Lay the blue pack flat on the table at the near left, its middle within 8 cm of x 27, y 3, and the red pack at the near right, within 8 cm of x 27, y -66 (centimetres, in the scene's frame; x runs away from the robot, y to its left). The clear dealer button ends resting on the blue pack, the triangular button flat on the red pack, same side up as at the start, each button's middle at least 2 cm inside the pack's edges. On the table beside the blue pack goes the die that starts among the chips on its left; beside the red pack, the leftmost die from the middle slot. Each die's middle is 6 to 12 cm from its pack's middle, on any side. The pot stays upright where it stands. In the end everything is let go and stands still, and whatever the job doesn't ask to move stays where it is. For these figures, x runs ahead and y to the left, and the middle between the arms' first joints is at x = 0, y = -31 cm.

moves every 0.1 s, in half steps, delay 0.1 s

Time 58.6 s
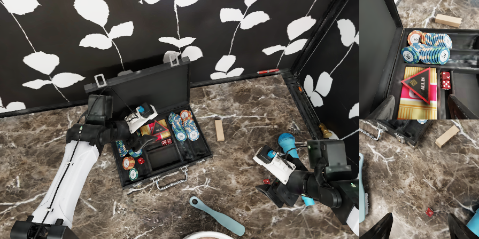C561 R557665297460585535563499577076 L477677339568563536544504410073

R495498495495498503500 L503526515
R495500495493498503500 L502524509497498504500
R495500495493498503500 L500522502495498505500
R493500495493498503500 L498520502497498506500
R495500495495498503500 L498520502497498504500
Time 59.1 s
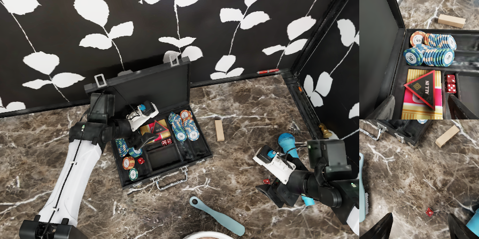C561 R557665297460585534563499577076 L477677341569563536544504410073

R495500495495498503500 L498522502
R495500495495498503500 L500522502
R493500495495498503500 L500522502
R493500495495498503500 L499522504
R495500495495500503500 L499522504
R495500495493500503500 L499522504
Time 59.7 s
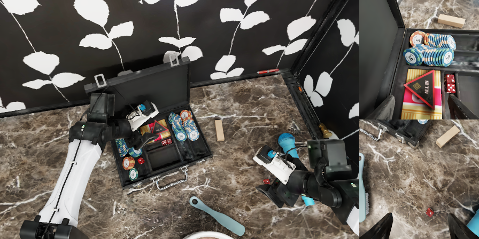C561 R557665297459585534563499578076 L477678340568563536544503410073

R495500495495500503500 L499520504
R495500495 L499520504
R494500497 L499518504
R496500497 L499514504
R496500497 L499514504
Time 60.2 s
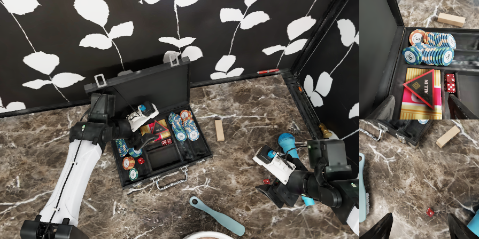C561 R557665297459584534563499578076 L477678340568564535544503410073

R496500497 L499516504
R496500497 L499514504
R496500497 L499514504
R496500497 L499514504
L499516504
L499516504
L499514504
L499514504
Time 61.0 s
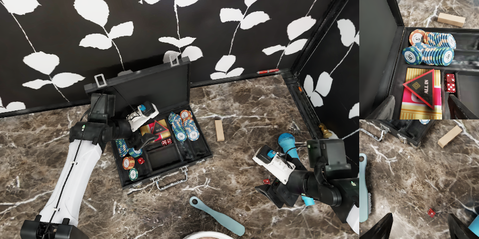C561 R556665297458585533563501578076 L477678340568564535544503410073

L499514504
L499514504
L501524504
L506530503
L506526503
L505518505
